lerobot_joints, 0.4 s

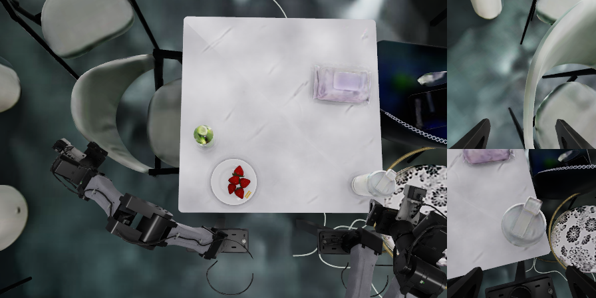R joints -28 32 59 -82 -8 -12, 126 -255 228, 56 -13 -82, -22 -98 1, 92. L joints 62 123 82 -12 18 5, 287 666 37, 53 36 -77, 72 -67 18, 73. Camera 155 191 1136, 14 1 -99, 1 -100 -1
{"right_j1.pos": -27.7, "right_j2.pos": 31.8, "right_j3.pos": 58.9, "right_j4.pos": -81.8, "right_j5.pos": -7.7, "right_j6.pos": -12.2, "right_grip.pos": 100, "left_j1.pos": 62.4, "left_j2.pos": 122.6, "left_j3.pos": 82.0, "left_j4.pos": -11.9, "left_j5.pos": 17.7, "left_j6.pos": 5.0, "left_grip.pos": 79}

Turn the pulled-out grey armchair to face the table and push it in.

{"done": true}
